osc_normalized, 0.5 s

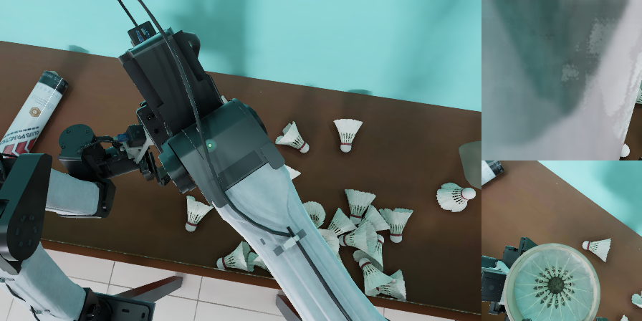R 354 104 414, 47 39 -79, 64 -77 0, 39. L 356 127 224, 48 -87 -10, -87 -48 -2, 92. Camera 160 -26 887, 26 4 -97, 16 -99 0

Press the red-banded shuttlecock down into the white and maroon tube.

[-0.068, -0.066, 0.084, 0.009, -0.009, -0.014, -1.00, -0.099, 0.158, 0.033, -0.006, -0.006, -0.003, -1.00]
